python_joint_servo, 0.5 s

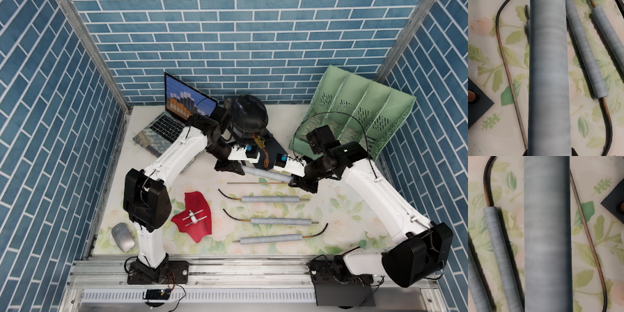R joints 22 81 74 -67 -21 -49, 251 -143 195, 10 43 -90, 96 -28 -2, 18. L joints -29 112 103 -73 39 74, 300 19 191, -21 -60 -77, -96 29 3, 18. Camera -90 36 935, 51 1 -86, 0 -100 -2
right.servo_j([0.381, 1.411, 1.284, -1.168, -0.369, -0.862])
right.gripper.move(0.018)
left.servo_j([-0.497, 1.959, 1.802, -1.272, 0.683, 1.299])
left.gripper.move(0.018)

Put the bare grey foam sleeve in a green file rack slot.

right.servo_j([0.395, 1.424, 1.301, -1.144, -0.364, -0.839])
right.gripper.move(0.000)
left.servo_j([-0.497, 1.957, 1.801, -1.257, 0.682, 1.293])
left.gripper.move(0.042)
